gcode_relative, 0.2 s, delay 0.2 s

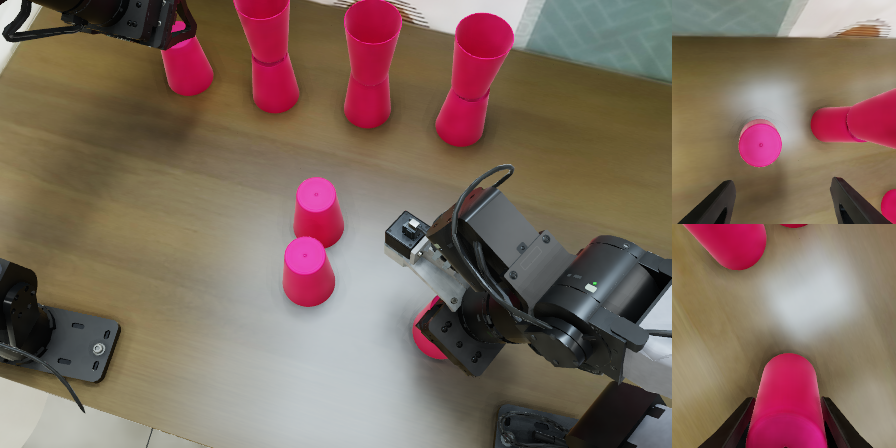R 101 -136 66, 16 30 -94, 87 -49 -1, 50. L 345 231 140, 47 -26 -84, -19 -96 19, 68. Camera -96 -68 705, 39 9 -92, 21 -98 -1

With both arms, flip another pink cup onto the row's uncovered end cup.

T1 G91 G1 X12.1 Y10.2 Z13.0 A6.6 B3.2 C-4.1 S48.0
T2 G91 G1 X-7.8 Y-13.3 Z10.3 A-8.1 B1.2 C0.9 S92.0
